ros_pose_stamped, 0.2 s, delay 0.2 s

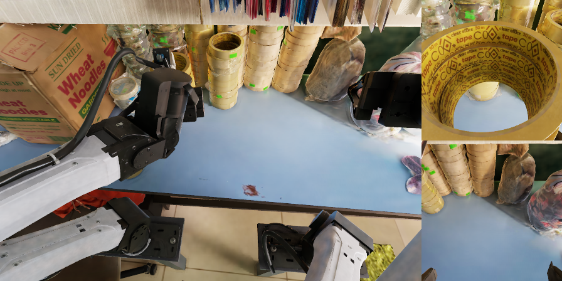R 191 -245 304, 83 0 -56, 0 -100 -1, 92. L 291 124 192, 92 10 -38, 12 -99 2, 87. Camera -82 -5 552, 56 8 -83, 8 -100 -4
right_pose: {position: {x: 0.1907, y: -0.2453, z: 0.3038}, orientation: {x: -0.882, y: 0.004, z: -0.471, w: 0.003}}
right_gripper: {position: 0.0918}
left_pose: {position: {x: 0.2912, y: 0.1243, z: 0.1923}, orientation: {x: -0.828, y: -0.054, z: -0.558, w: 0.025}}
left_gripper: {position: 0.0870}

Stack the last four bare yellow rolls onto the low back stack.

right_pose: {position: {x: 0.1908, y: -0.2453, z: 0.3040}, orientation: {x: -0.882, y: 0.004, z: -0.472, w: 0.003}}
left_pose: {position: {x: 0.3491, y: 0.1497, z: 0.1978}, orientation: {x: -0.821, y: -0.005, z: -0.570, w: 0.006}}
left_gripper: {position: 0.0751}
